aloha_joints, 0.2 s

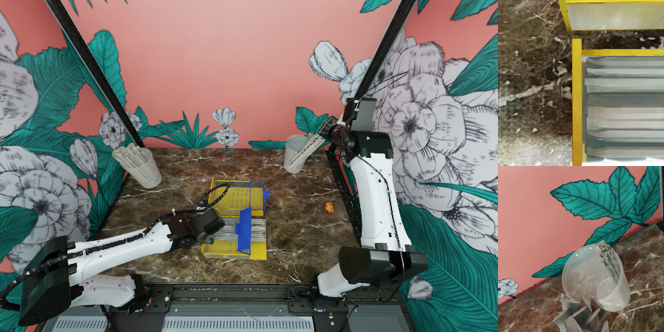R joints -4 92 111 -50 0 30, 451 -338 391, 85 -6 -52, -33 -84 -43, 8. L joints -55 82 52 -45 -20 -51, 208 102 83, 41 -1 -91, -3 -100 -1, 5. Camera -52 -61 799, 64 -1 -77, 0 -100 1
[-0.968, 1.435, 0.902, -0.785, -0.347, -0.890, 0.05, -0.071, 1.613, 1.943, -0.875, 0.006, 0.524, 0.08]

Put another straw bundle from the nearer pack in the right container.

[-0.968, 1.435, 0.902, -0.785, -0.346, -0.890, 0.01, -0.080, 1.709, 2.074, -0.706, -0.059, 0.417, 0.06]
